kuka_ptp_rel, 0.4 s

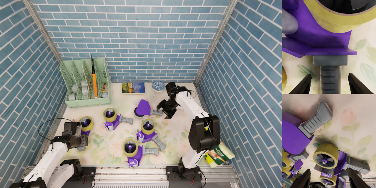R joints 10 98 82 -68 -16 50, 319 -198 139, 4 30 -95, -63 -74 -26, 64. L joints 5 51 21 -40 -1 -5, 179 325 29, 34 6 -94, 18 -98 1, 64. Camera -124 -48 880, 64 -1 -77, -1 -100 1

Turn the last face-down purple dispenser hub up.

R: PTP_REL {A1 -2.19, A2 3.62, A3 1.92, A4 1.25, A5 -2.34, A6 8.93}
R: GRIP(64.7)
L: PTP_REL {A1 3.22, A2 1.70, A3 17.24, A4 -18.87, A5 9.11, A6 1.69}
L: GRIP(64.7)
